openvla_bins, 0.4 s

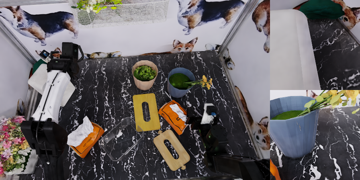R 301 92 794, -4 -74 67, 100 -2 4, 93. L -361 -87 812, -60 -1 80, 50 -79 36, 18. Camera 843, -2 -47 -88

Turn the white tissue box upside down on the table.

128 128 128 128 128 128 255 128 128 128 127 129 128 53
